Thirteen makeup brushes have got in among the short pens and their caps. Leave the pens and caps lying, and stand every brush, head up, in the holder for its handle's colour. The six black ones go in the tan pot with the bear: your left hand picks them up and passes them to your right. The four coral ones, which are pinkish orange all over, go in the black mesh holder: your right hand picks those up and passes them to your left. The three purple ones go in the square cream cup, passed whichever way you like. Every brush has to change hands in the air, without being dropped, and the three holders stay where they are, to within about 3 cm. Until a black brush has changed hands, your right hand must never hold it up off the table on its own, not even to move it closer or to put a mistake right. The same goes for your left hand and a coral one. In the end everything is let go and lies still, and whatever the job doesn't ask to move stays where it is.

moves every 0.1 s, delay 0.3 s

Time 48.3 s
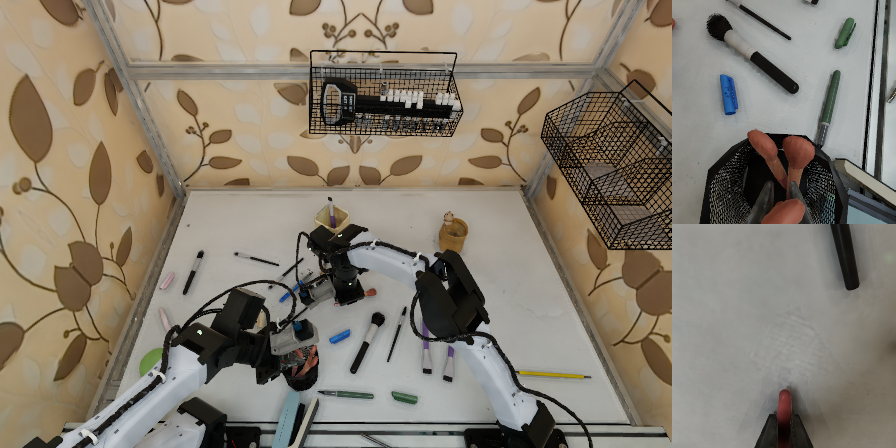C549 R503709365499600500466499594008 L481687318568573513523496403011

R485431490484545522493 L499502506504498502490
R488439486478551521493 L499502506504498502517
R489447484473554520493 L499502506504498502517
R490453480468554517493 L499501505504498501515
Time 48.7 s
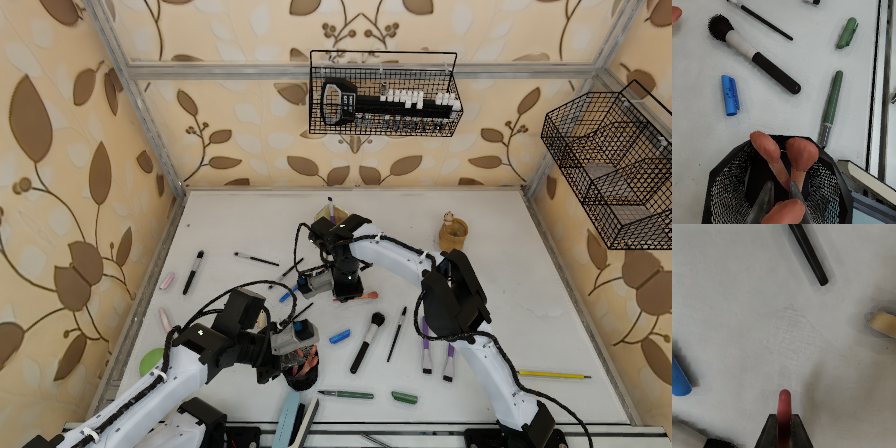C549 R502700362490599491492509599008 L481687319568572513523496403011

R490456478464553515493 L499501504502498501500
R488454479461552513493 L496495496499501502500
R488451480459551512493 L492489488496503503500
R488448481457548511493 L497466503512511502500
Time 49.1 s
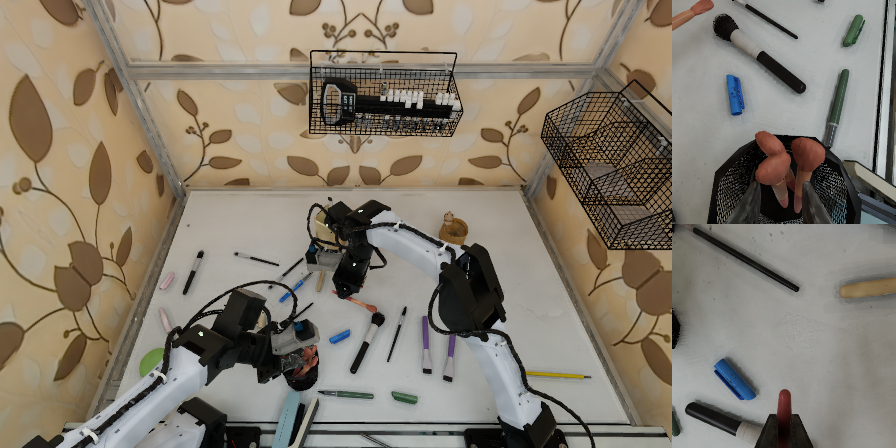C549 R501692358469592475541536584008 L481688320567573516524500403027

R489446482455546509493 L503443523530517501500
R489447483452543507493 L517435537546527502524
R490449483450541506493 L527438542556533505524
R493456483452535504493 L532455537553534507512
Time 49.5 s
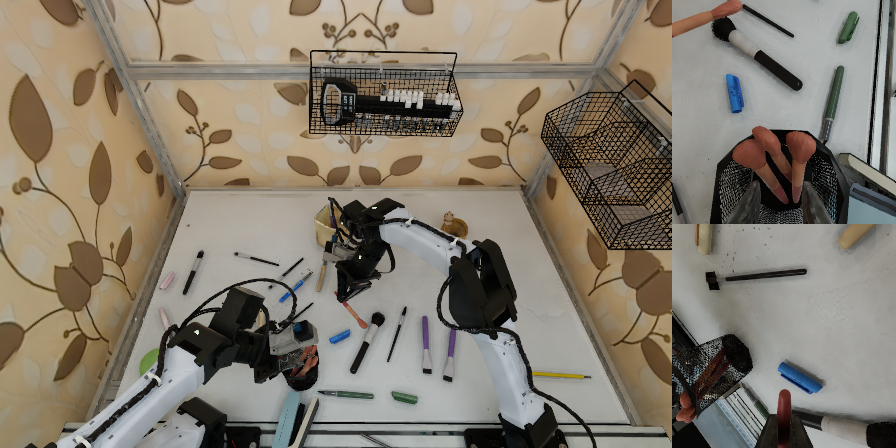C549 R500687353450577460571562533008 L481680321567572518517509402027

R495461485456529502493 L535467533548532508500
R495467490469520503493 L527477523535523506500
R496472493480512504493 L520482516524516503500
R497475496490507505493 L512482510516509501500
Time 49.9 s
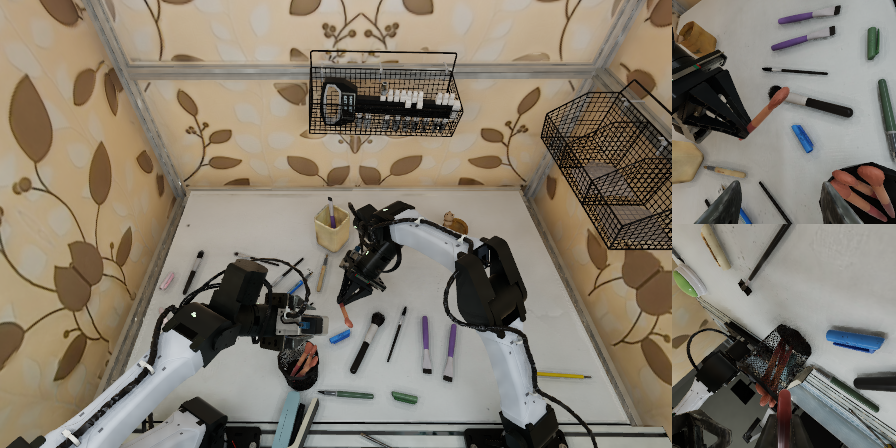C549 R500683349436558450575560473008 L489667332572564528485553416051

R497475498496504506493 L507486508510505500500
R498476499498503507493 L504487506507502499500
R498476499500502507493 L503488505505501498500
R498476500501501507493 L503489505504501498500
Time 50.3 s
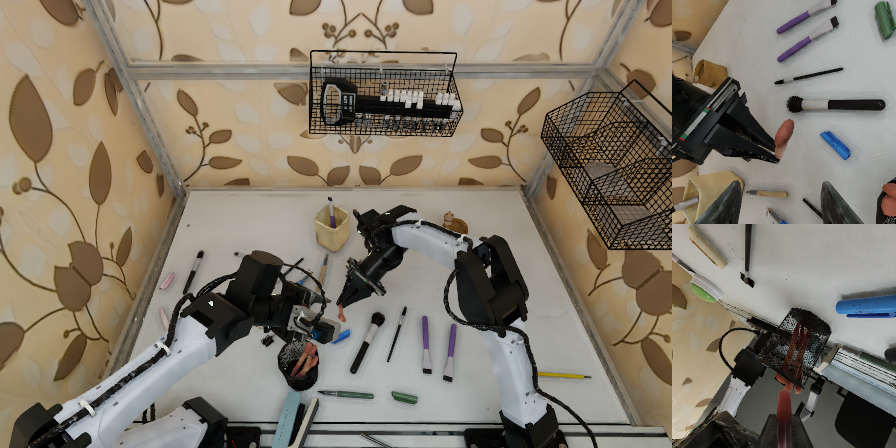C549 R499682347432551447573551456008 L494666334573562529473565429051

R499475500502501507493 L503489504503501498500
R499477500502501507493 L503490503503501499500
R499481500502500505493 L502493502
R499491499501500503493 L501498501
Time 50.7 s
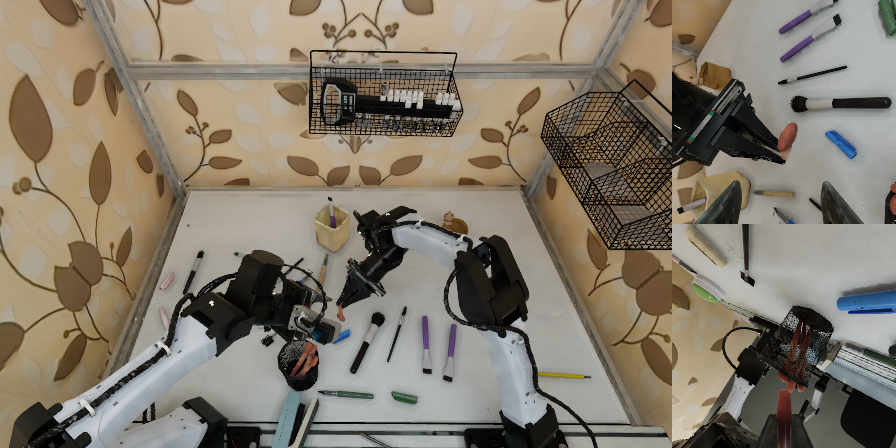C549 R499680347431549447572552454008 L494665335573561530473567431051

hold
R500502500
R500503500
R500503500
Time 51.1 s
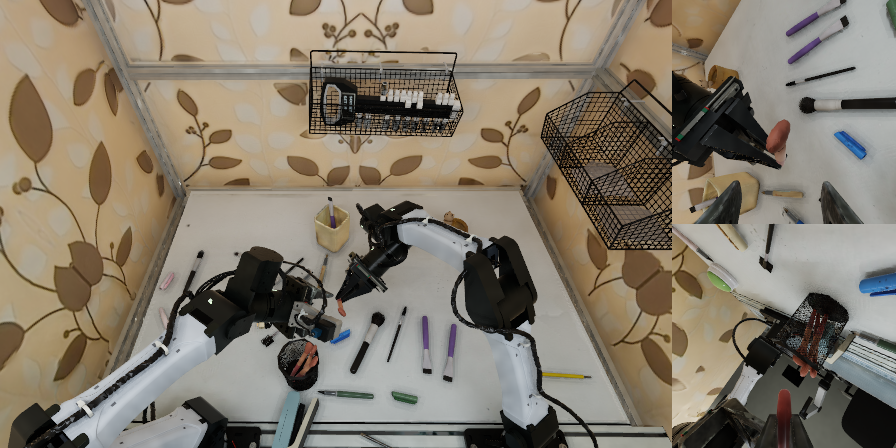C549 R499675347428547449569556454008 L494663336574560531473569432051

R500503500
R500503500
R500503500
R500503500
R500503500
R500503500
R500503500 L507497507502498498500
R500503500 L513495515505495496500
R500503500 L522504513503497497500
R500502500 L527513508501498499500
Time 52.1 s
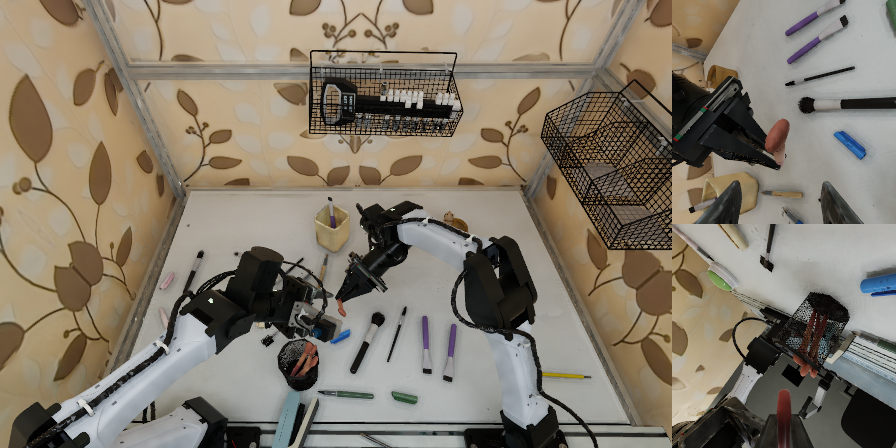C549 R499675347428547449569557455008 L495663336574560531473569433051

R500502500 L521518503498499501500
R501502500 L513517501498499501500
R500502500 L503511502499498501492
R500502500 L500508501499498500492
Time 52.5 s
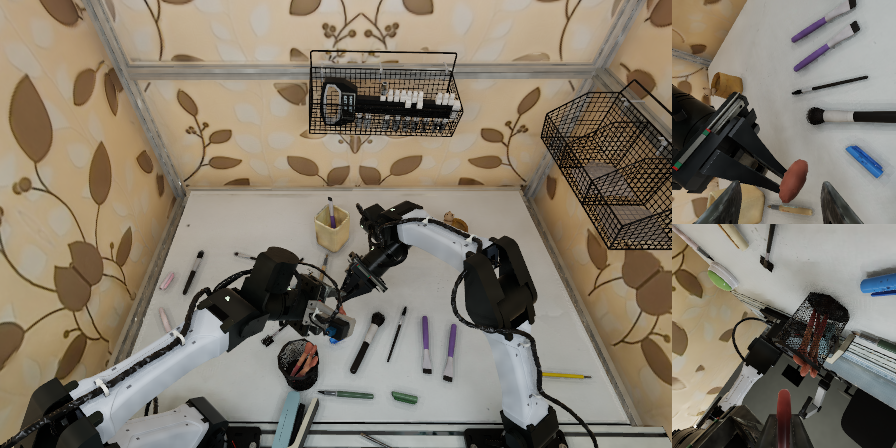C549 R499675347428547449569557455008 L503665337575559530472569434051

R500502500 L498508500498498501488
R501502500 L498509500498498501492
R501502500 L498509500498498501489
R500502500 L498509500498498501493
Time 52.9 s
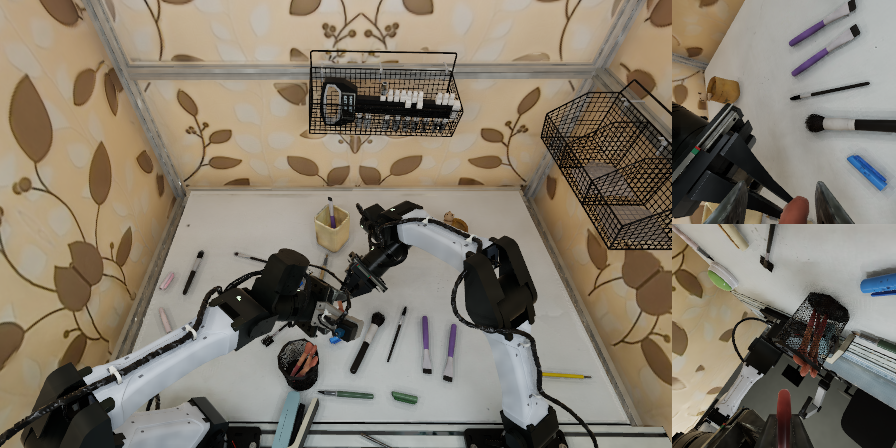C549 R499675347428547449569557455008 L505666338575559530472570434040

R500502500 L498508500499498501467
R500502500 L499507499499499501470
L500503500500499500489
L500501500500499500490
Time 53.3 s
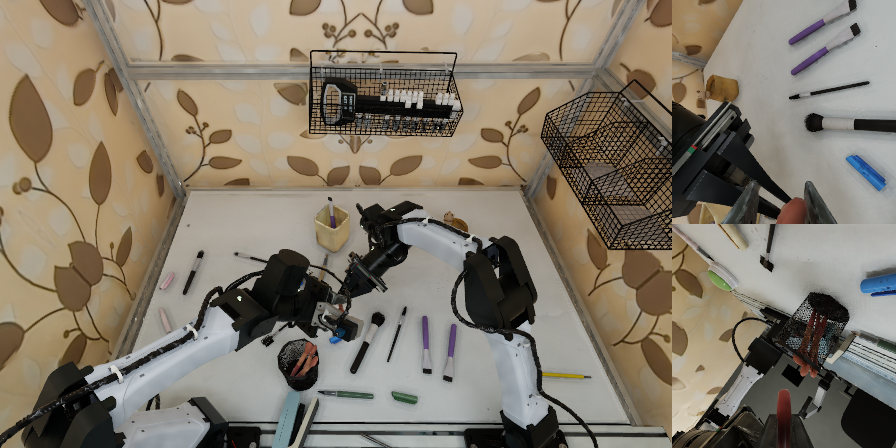C549 R499675347428547449569557455008 L504668338574560530472568433011

L500500500500500500490
R501500499 L499500500500500500490
R502499498499500499528
R504499496498499499528
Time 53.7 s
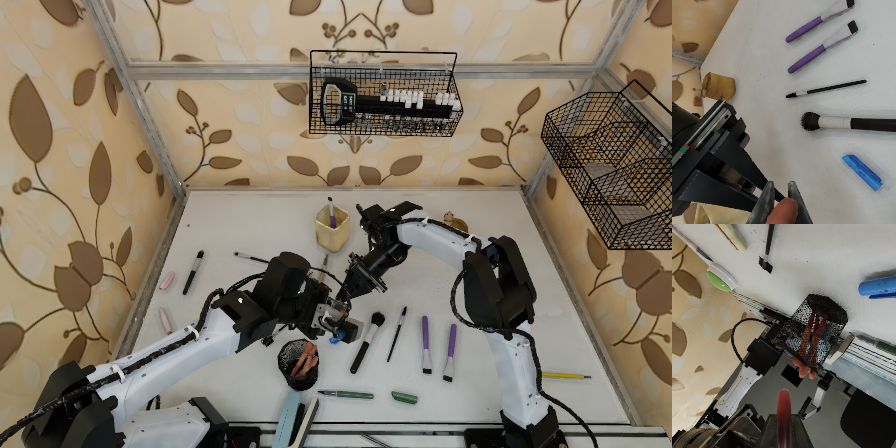C549 R499676347428547449569557455008 L504668338574560531472569433010

R511500496497498497520 L495503494497501502490
R518501497498496495500 L491506488494503503490
R529502512507497491500 L483500483490502503490
R536500526518498488500 L477491479486501501491
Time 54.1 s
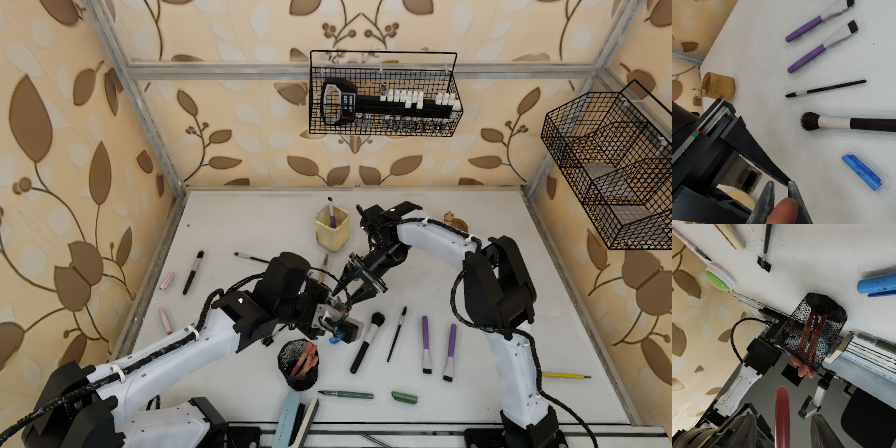C549 R500676346429547447570555454034 L504668338574560531472568433010

R549511524528497479500 L465489471478497499491
R558522516534495471500 L458489464471494499490
R569524503539493464500 L450489458465488497490
R575521499544493461500 L446489453461484496491
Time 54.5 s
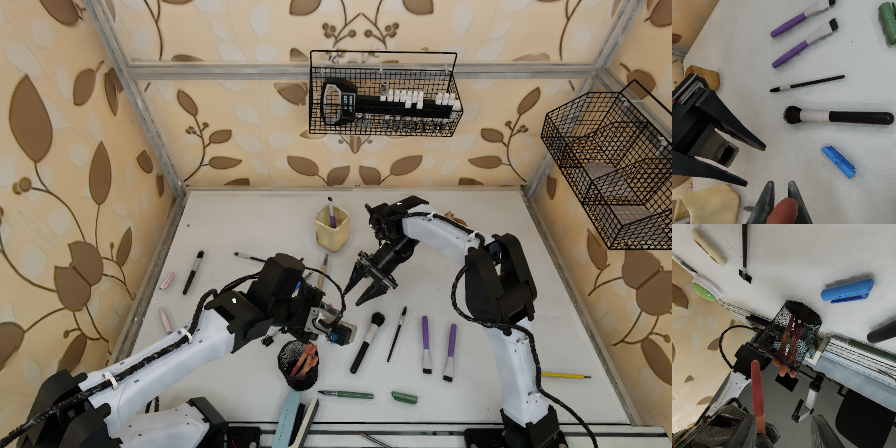C549 R509680352436559451577549459034 L498669334571565526472560425010

R576519496543493461500 L449488451460479493490
R573517494541494463500 L455487449459477490490
R561515494534495470500 L467491454463479489490
R552513494527496475500 L477492460468481488491
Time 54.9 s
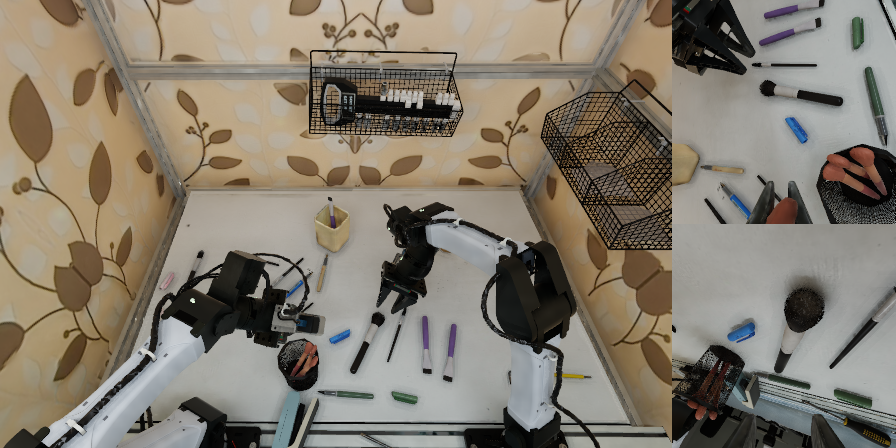C549 R532688345467590471594527478034 L480666327568570522493536407010

R535506498520498484500 L489494469477487490491
R522502500514499490500 L496493478485492491491
R511498505511499495500 L501493484491497493491
R504495507509500497500 L504493487494499494490
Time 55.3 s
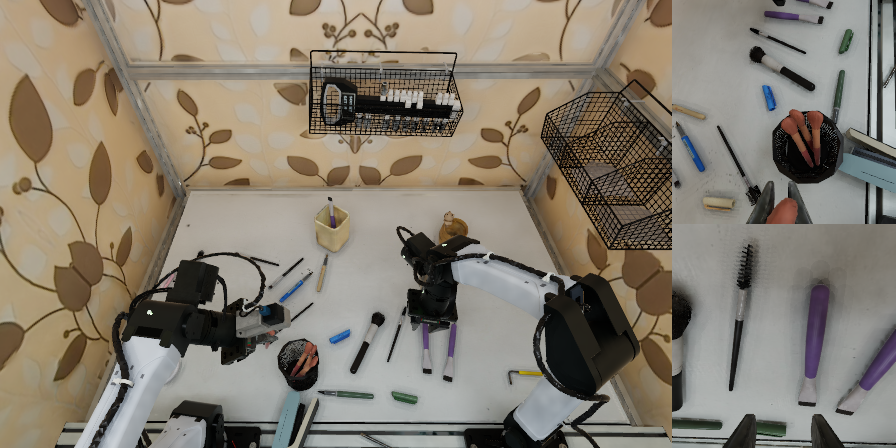C549 R549695337494599491599504488034 L468664319567571522521510403010

R501494508508500499500 L505493489495501494491
R500494507507500499500 L505493490496502495491
R500493507506500500500 L505494490496502495490
R500493506506500500500 L505494491496502495491
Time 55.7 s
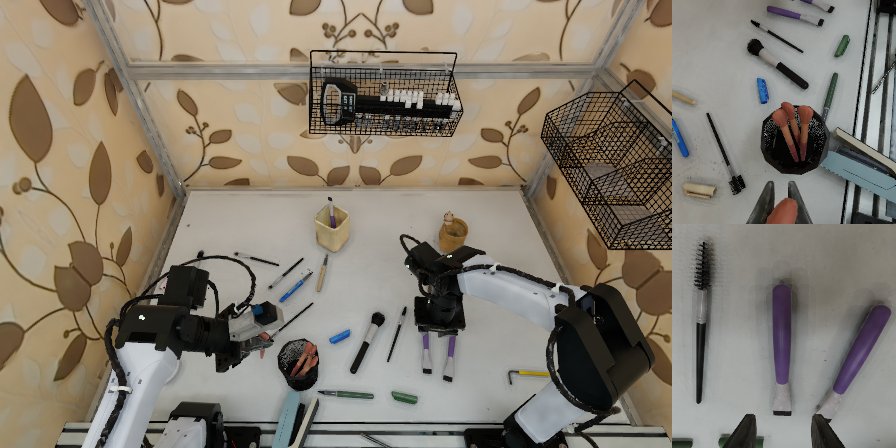C549 R552696337499600495599501488034 L467664318567571522525505403010

R500494505505500500500 L504494493497502496491
R500497503503500500500 L503495495499501497491
L502496498
L501498499
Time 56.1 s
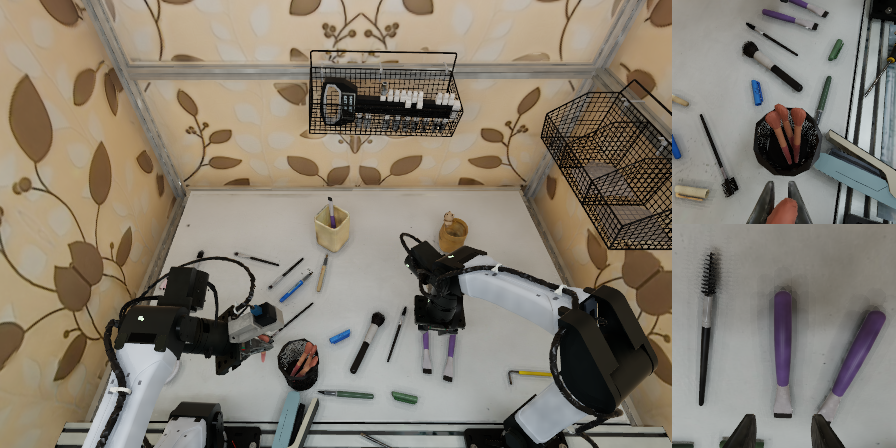C549 R552694338498600499599502489034 L468664316570569519525501403010

hold
hold
hold
hold
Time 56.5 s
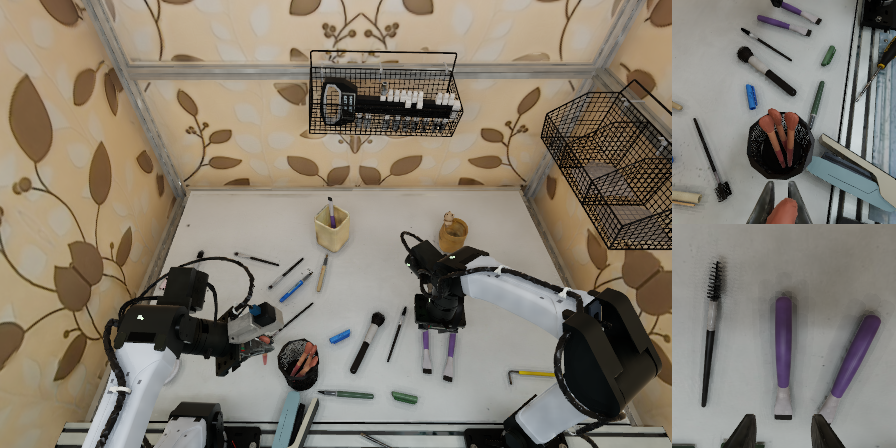C549 R552694338499600501599501489034 L469663315571568517524500403010

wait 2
R494509514504499503500 L501499508500496500491
R489517529509498505500 L503498515500492500491
R494534524505499503500 L510496520501491500491
R502547514499500499500 L517496522502491501491
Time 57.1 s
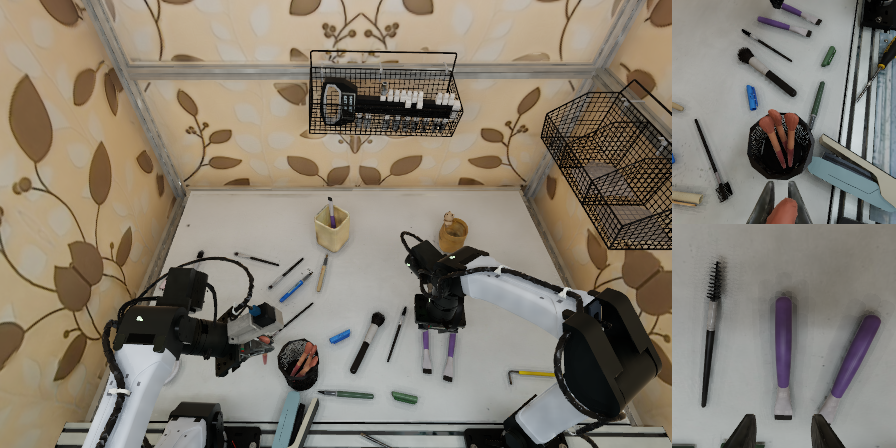C549 R552694339498600501599502489035 L469663315571568518524500403010

R507542505497501498500 L524498517501494502491
R505529503498500499500 L527500513501496502491
R502515504 L524502510501498502491
R501512504500499500500 L519503510501498502491
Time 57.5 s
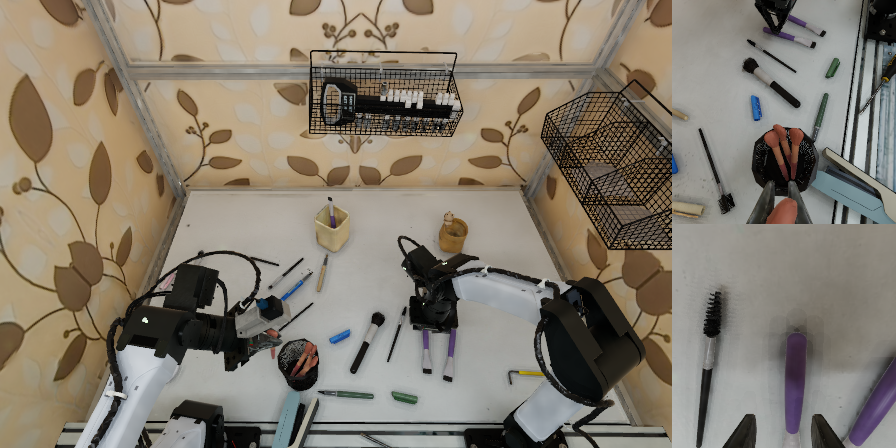C549 R551706342499600501599502488035 L475660318572566519525500403010

R503510502 L512508515503496502491
R503508502 L508511517506496501491
R503506501 L504526518507495502491
R503507501 L502540517506496503491
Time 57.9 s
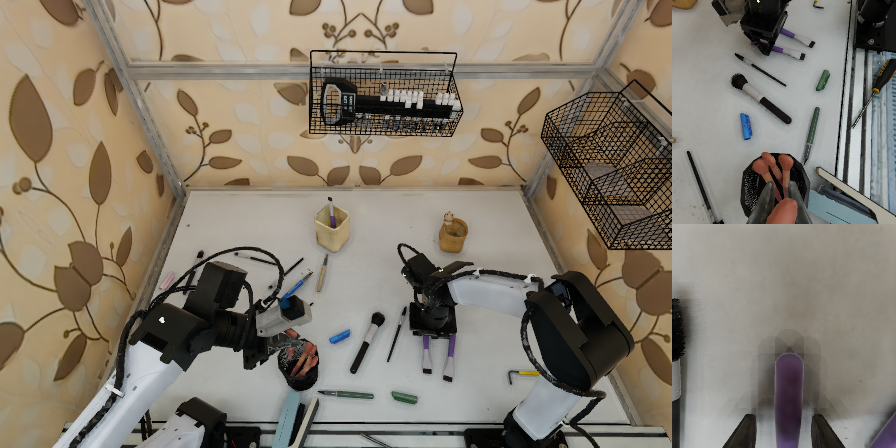C549 R551709342498600502599502489035 L482660317573566515521500402010

R503507501 L499553512504496504491
R503507501 L498556510503496505491
R505507498497500498466 L497550506502497505491
R507507494495500497466 L497541505502497505491
